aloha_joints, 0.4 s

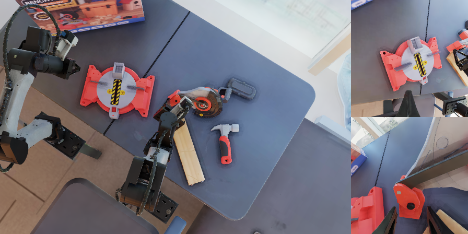R joints 17 89 18 39 -5 30, 335 -94 46, 78 32 -54, 5 -89 -46, 44. L joints 22 63 62 -71 26 7, 229 222 201, 42 -31 -86, 10 -92 38, 0. Camera 75 -276 1355, 17 11 -98, 55 -83 0
[0.392, 1.107, 1.086, -1.241, 0.459, 0.127, 0.00, 0.296, 1.550, 0.309, 0.672, -0.086, 0.521, 0.47]

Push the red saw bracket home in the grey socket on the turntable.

[0.392, 1.107, 1.086, -1.241, 0.459, 0.127, 0.00, 0.409, 1.577, 0.328, 0.693, 0.132, 0.643, 0.48]
